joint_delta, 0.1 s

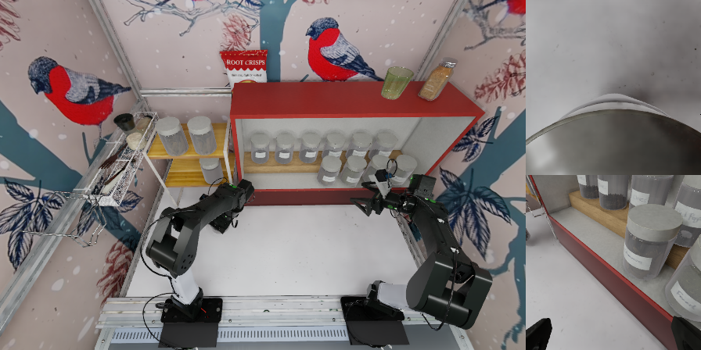R joints -24 75 56 -34 -62 -48, 333 -290 242, 62 69 -39, 74 -67 -1, 91. L joints -28 100 70 -62 -29 -92, 306 237 96, 19 44 -88, 90 -43 -1, 80. Camera -123 66 883, 65 0 -76, -1 -100 0

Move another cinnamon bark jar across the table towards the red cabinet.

R500500500500500500501 L464590599416480411493
